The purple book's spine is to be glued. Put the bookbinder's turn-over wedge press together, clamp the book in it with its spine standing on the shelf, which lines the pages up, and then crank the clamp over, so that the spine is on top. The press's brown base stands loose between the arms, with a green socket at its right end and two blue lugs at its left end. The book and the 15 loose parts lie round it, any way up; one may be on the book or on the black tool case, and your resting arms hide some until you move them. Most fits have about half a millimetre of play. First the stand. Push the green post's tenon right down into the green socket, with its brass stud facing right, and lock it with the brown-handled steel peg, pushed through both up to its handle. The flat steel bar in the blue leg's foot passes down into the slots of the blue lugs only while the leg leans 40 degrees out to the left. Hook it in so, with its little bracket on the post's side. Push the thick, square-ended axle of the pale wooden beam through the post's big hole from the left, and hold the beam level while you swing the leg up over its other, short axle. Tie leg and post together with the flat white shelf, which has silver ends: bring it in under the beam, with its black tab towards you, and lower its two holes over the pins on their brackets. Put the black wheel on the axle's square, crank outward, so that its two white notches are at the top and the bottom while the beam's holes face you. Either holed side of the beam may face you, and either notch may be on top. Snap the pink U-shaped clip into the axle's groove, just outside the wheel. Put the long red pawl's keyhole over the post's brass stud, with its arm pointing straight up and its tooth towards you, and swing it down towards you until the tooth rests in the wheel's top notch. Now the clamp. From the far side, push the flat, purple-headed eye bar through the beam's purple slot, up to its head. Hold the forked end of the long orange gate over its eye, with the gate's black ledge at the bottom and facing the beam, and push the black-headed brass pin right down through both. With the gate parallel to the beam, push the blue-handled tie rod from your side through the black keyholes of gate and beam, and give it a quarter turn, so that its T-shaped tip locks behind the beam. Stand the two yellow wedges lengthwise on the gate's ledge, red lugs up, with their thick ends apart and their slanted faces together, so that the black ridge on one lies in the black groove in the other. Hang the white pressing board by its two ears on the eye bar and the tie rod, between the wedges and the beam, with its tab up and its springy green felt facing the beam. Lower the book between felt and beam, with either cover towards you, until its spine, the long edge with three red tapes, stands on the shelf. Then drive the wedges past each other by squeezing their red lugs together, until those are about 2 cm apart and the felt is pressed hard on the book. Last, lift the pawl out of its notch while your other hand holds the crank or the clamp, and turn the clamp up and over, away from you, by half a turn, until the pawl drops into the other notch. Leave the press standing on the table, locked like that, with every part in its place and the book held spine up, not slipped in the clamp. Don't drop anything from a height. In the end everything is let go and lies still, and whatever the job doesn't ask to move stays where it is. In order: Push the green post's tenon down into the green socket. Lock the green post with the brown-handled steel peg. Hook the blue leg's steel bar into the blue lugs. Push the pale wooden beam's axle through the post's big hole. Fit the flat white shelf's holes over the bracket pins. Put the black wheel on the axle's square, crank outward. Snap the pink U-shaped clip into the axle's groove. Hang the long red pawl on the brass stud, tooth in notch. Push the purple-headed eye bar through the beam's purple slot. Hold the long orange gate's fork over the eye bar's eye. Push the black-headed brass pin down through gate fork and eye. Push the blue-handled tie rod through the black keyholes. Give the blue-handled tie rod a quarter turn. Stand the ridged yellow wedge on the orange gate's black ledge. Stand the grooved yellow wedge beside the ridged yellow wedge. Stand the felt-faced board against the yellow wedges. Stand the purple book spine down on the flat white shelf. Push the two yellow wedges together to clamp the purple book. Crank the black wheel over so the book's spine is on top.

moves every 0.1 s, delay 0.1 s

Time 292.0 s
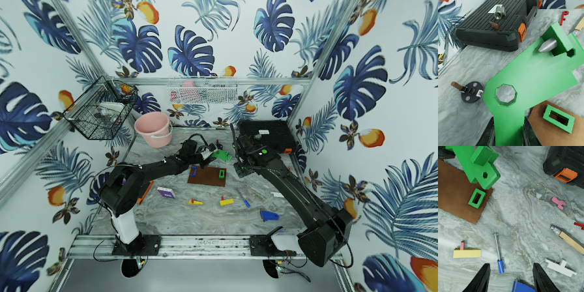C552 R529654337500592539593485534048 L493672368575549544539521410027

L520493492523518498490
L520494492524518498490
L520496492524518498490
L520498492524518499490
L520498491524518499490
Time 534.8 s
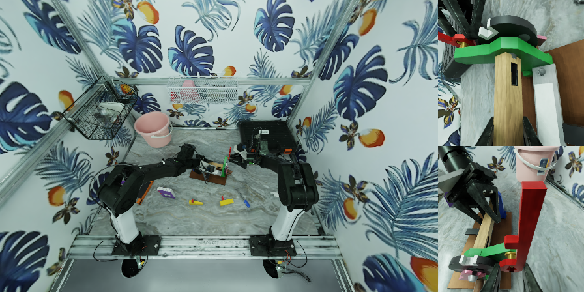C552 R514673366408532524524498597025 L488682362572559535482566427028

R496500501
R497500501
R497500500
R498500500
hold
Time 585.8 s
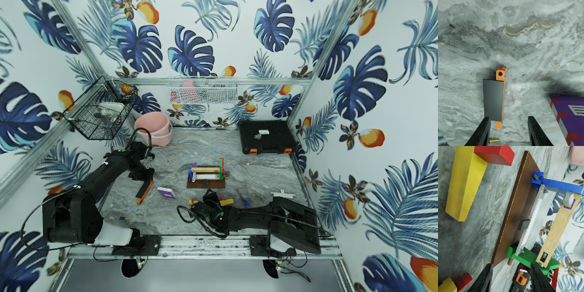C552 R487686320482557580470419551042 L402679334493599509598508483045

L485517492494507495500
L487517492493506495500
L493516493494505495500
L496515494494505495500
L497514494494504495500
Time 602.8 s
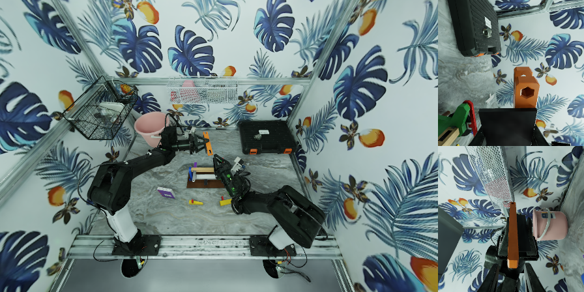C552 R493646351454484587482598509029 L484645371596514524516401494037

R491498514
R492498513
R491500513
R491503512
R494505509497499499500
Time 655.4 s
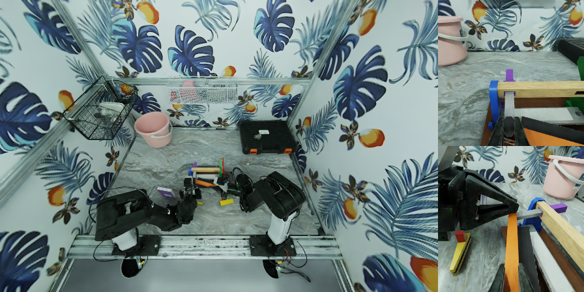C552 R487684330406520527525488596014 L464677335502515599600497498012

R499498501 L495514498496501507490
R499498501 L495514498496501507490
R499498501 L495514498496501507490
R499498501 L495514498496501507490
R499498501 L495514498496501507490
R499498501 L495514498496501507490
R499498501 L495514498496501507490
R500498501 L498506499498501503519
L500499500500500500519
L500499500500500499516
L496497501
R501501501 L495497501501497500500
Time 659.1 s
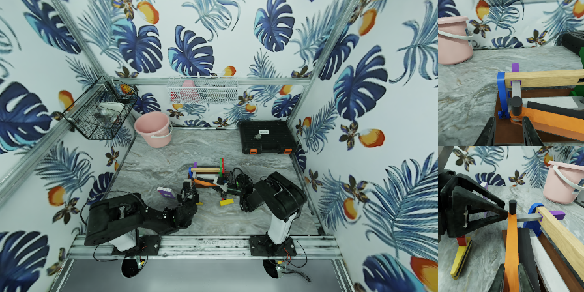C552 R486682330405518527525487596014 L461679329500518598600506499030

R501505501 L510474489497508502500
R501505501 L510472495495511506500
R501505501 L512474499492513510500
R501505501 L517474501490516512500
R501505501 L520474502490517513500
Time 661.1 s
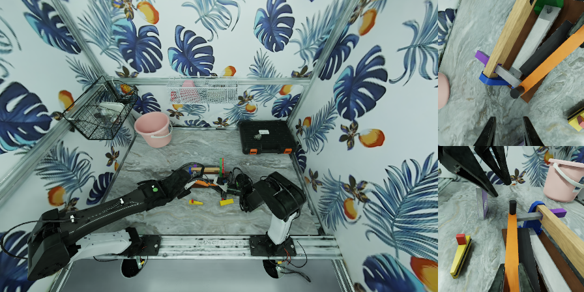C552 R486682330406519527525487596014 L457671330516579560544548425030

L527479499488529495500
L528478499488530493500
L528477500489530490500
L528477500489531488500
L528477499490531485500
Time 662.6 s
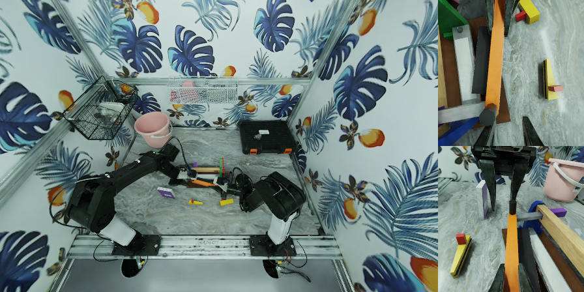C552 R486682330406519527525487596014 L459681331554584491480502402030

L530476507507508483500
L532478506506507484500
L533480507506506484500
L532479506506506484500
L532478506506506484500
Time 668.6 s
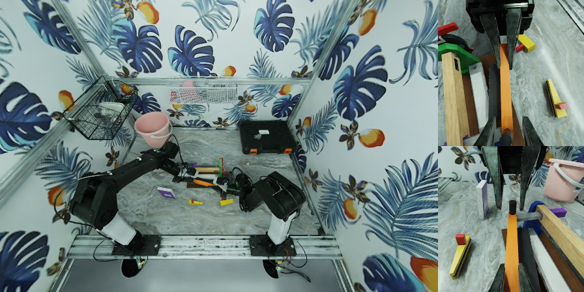C552 R486682330406519527525487596014 L467674333569571488470513405030

R502501500 L497503507500495505500
L497505507500495506500
L497508507499495506500
L494508506499495506500
L492508506499495507500
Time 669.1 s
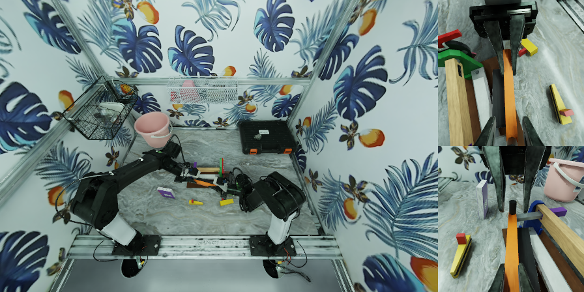C552 R486683330406519527525487596014 L470674333570571489470514406030

L490506505499495507500
L489506504498495507500
L489506504498495507500
L489506504498495507500
L489506503498495507500
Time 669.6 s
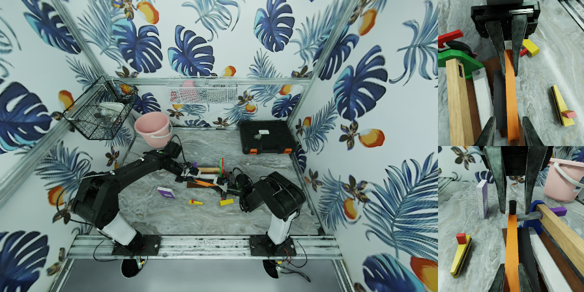C552 R486683330406519527525487596014 L470675333570571489471513405030

L491506503499496506500
L493504504500497505500
L495502503501498503500
L497500503
L498499503
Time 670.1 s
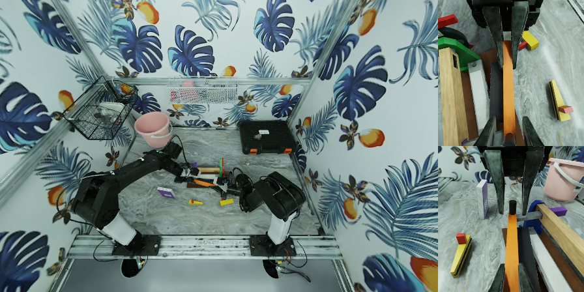C552 R486683330406519527525487596014 L468676333566575490473511404030

L499498502
L500498501
L501498500
L502498500
L501498500
L501498500
L501498500
L501498500
L501498500
L504502499
L508505499
L510509498
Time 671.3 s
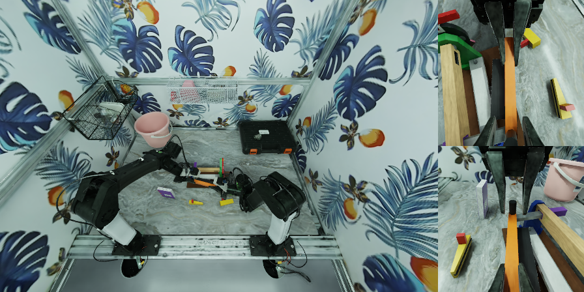C552 R486683330406519527525487596014 L468676335566575492474512404030

L510512496
L508514494
L507515495
L507515496498499501500
L507517496498498502500
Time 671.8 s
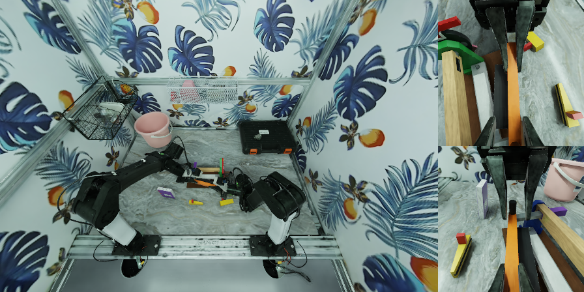C552 R486683330406519527525487596014 L471677334567574493474514405030

L505517496497498502500
L503516496497499502500
L502514497497499502500
L501513497497499502495
L501513496497499503495
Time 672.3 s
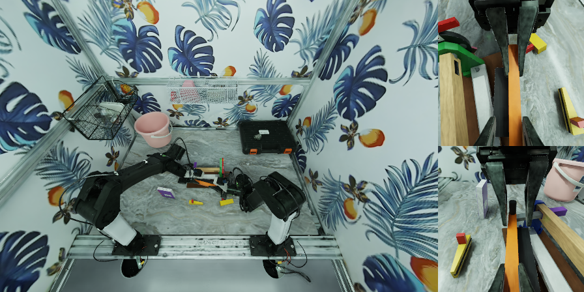C552 R486683330406519527525487596014 L472679334568573493475514404028

L500513495497500503500
L500512496498500502500
L499511496
L499507498
L500502500500500501491
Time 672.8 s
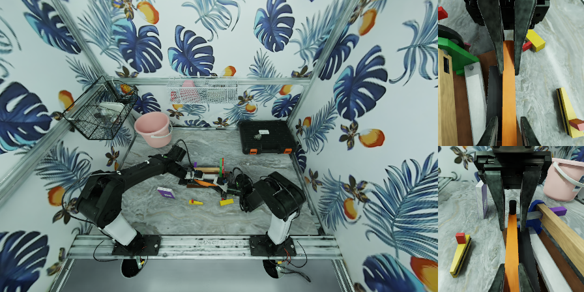C552 R486683330406519527525487596014 L472682333566574492475512404026

L501500501500500500491
L501499500500500500495
hold
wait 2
L500498500500500500492
L500498500500500500492
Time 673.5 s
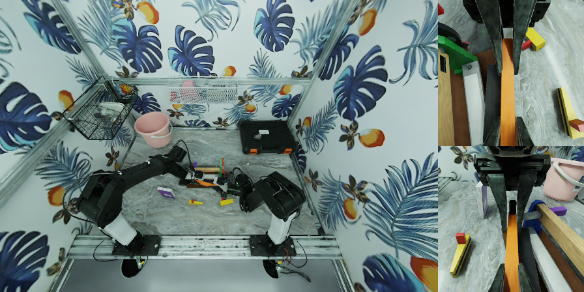C552 R486683330406519527525487596014 L472682333566575492475512404015

L500499500500500500494
L500499500500500500495
L500499500500500500495
L500499500500500500486
hold
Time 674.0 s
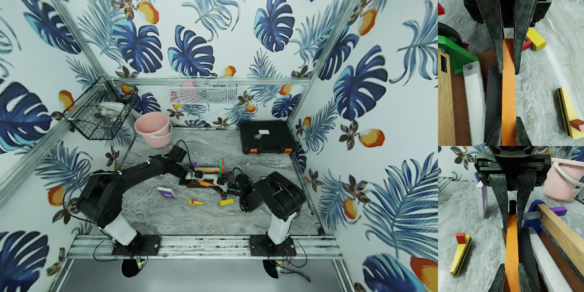C552 R486683330406519527525487596014 L472682333566575492475512404014

hold
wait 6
R500500500500500500537
R500500500500500500537
R500499500501500500528
R500498501
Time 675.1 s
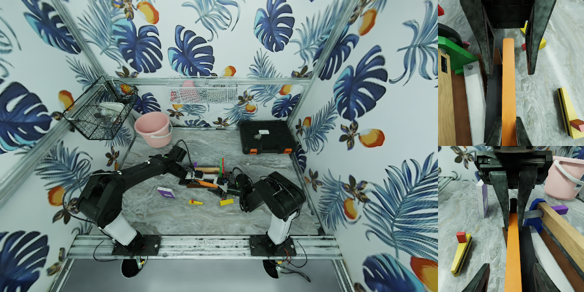C552 R486683330406520527525488596049 L472682333566575492475512404014

R500497501
R500497501
R499497501
R499497501
R500497501
R500497501
R500497501
R499498500
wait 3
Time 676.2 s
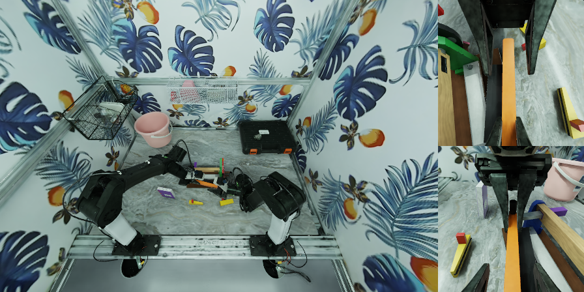C552 R486683330406519527525487596049 L472682333566575492475512404014

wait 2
R504500499
R508499498
R510499497
R511498497
R518499494
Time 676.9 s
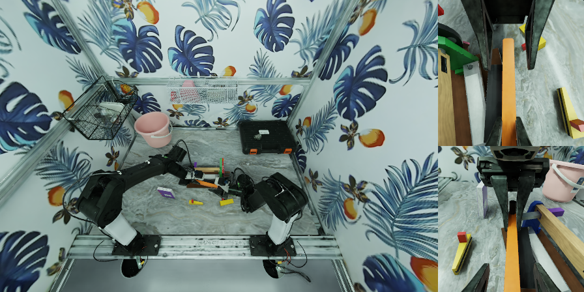C552 R489682330406518528526486596049 L472682333566575492475512404014

R525498491
R530501488494503497500
R529504485489506495500
R526509484485509492500
R525515486481511491500
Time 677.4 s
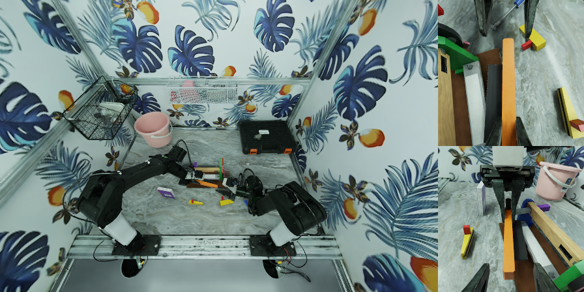C552 R499677326408520533531486594049 L472682333566575492475512404014

R525522488479514489496
R526527489477515488500
R527528488476516488495
R528528489475516488500
R528529487475517488500
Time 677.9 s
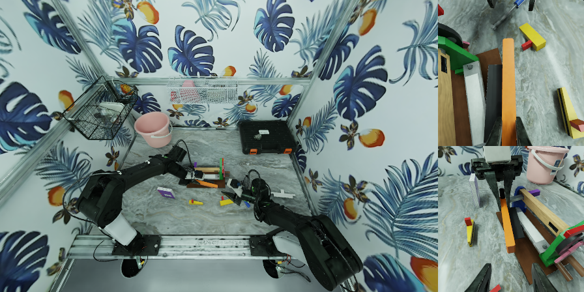C552 R507677323416532544544494589044 L472682333566575492475512404014

R529530486475517488500
R530529485475517487500
R531527485475517487500
R532524485476519485494
R533520486477519485494
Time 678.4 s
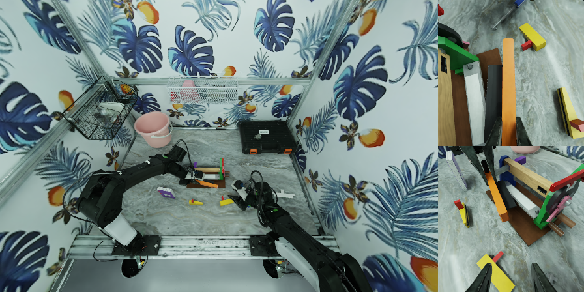C552 R517682319430551550560504580042 L472682333566575492475512404014

R535518484478520484495
R536519482477520483500
R536518481478520483500
R533516482481517484500
R529513483484515486500
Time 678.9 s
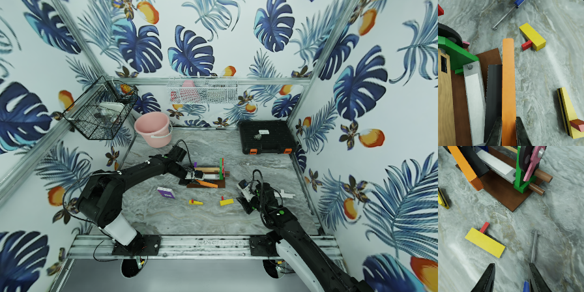C552 R528686314452571551577506564037 L472682333566575492475512404014

R521510487488511489500
R517506489490509491495
R515503491491508492495
R514501493493508493500
R513501493493507494500
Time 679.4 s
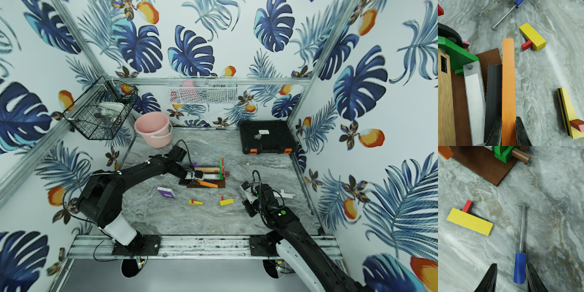C552 R534688311466581548583503555033 L472682333566575492475512404014

R512501493494507494500
R512501493494507494500
R511499495494507495500
R508498496495505496500
R505497497497504498500
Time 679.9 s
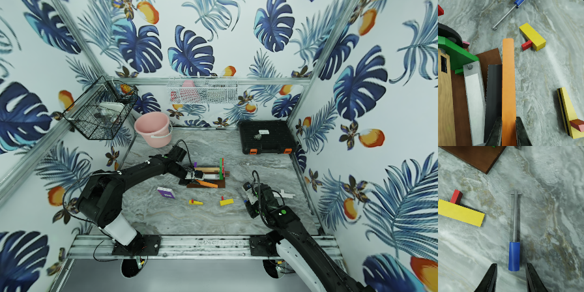C552 R537689309472585546586500551033 L472682333566575492475512404014

R504498498497503498500
R503498498497503499500
R502498498497502499500
R502497498498502499500
R501498498
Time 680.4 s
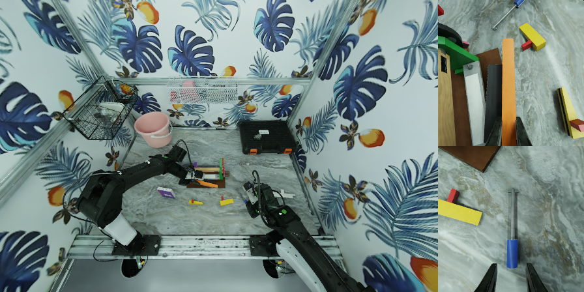C552 R538689309474585545587500549033 L472682333566575492475512404014

R501499498
hold
hold
hold
hold
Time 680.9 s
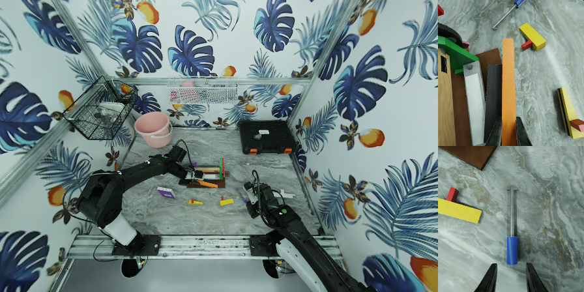C552 R538689308475586544588500548033 L472682333566575492475512404014

hold
R499504502 L500499501500497500490
R499508503 L501499502499494499490
R498516504 L501499502499492499490
R498521505 L501499503499492499490
R498525504 L501499504500493500490
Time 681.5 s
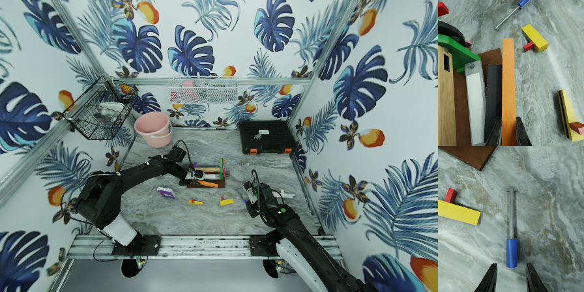C552 R538691309475586544588500548033 L472682333567574495480511403014

R498518504 L501499503500495500490
R498513505503499502500 L501499503500494500490
R498511505503499502500 L500499503500494500490
R499514503 L500499504500493500490
R499512502 L501499503500495500490
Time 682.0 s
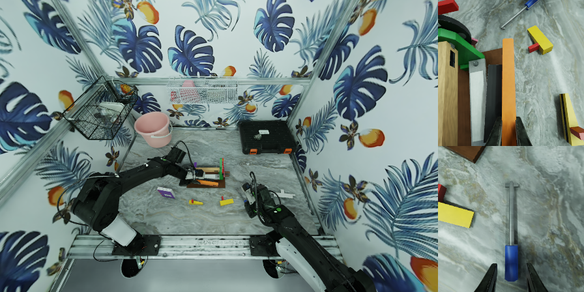C552 R537696310475586544588500548033 L472682334567574498486510401014

R499512502 L501499504500494499490
R499512502 L501499504500493499490
R499513501 L501499504501493499490
R500512500 L501498504500492500490
R500509500 L501498504500491500490
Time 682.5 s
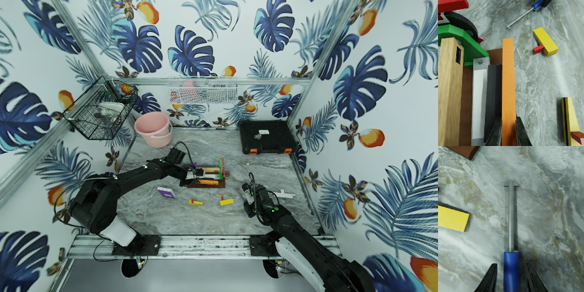C552 R537700311476587544587500548033 L473682334568574502493509401014

R500507499 L501498504500493500490
R500506499 L501499504501495499490
R501507497 L501499503501497499490
R501507497 L500499503
R501505497 L500499502
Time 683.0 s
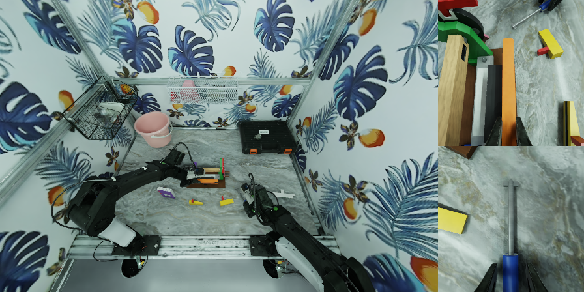C552 R537701311475586544588500548033 L473681335568573505498509400014

R500502499 L500499502
L500499502
L500499502
L501499502
L501499502
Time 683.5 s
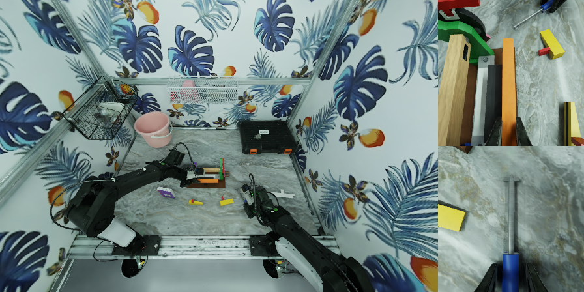C552 R537701311475586544587500549033 L473681335568573506499509400014

hold
hold
hold
R500500500500500500467
R500500500500500500467
R500500500500500500485
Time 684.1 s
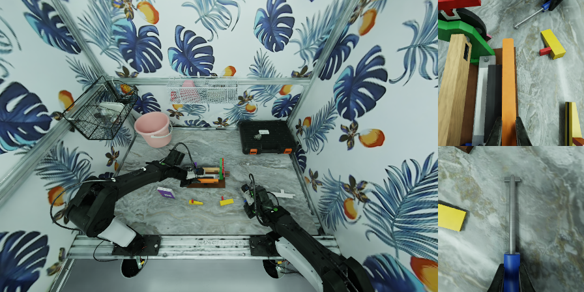C552 R537701311474586544587501549016 L473681335568573507499509400014

R500500499500500500485
R500500500500500500485
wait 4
R500494500
R500488500
R498474500
R496461501499501500490
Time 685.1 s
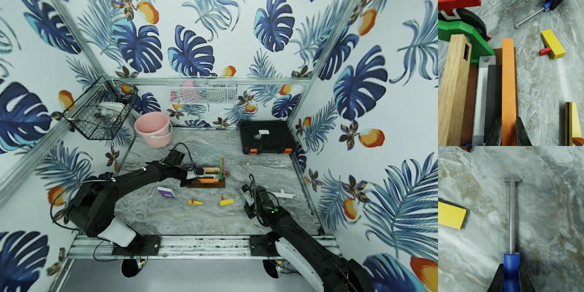C552 R537700310475586543587501549016 L473681335568573507499510400014

R488458500497505499490
R482464494493509498490
R479473489490514496490
R482477490489519494490
R484476493492522494490
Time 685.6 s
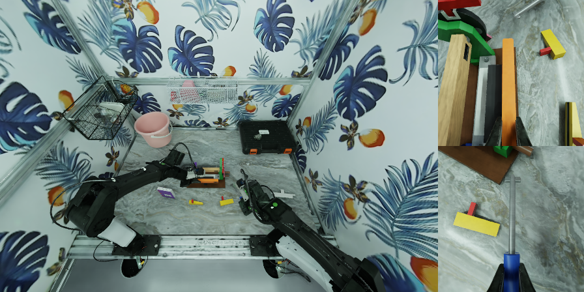C552 R527685309476589539588503548016 L473681335568573507499510400014

R484473495496524494490
R482470496501524495490
R480469496503524494490
R478478497508525496490
R476487498512525498490
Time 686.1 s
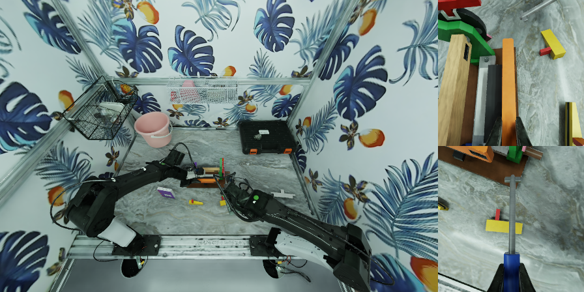C552 R513676306487591539595500531016 L473681335568573507499510400014

R475499498515524500490
R472503501518524503490
R478498506517520504490
R474496509518519507490
R473493510519518508490
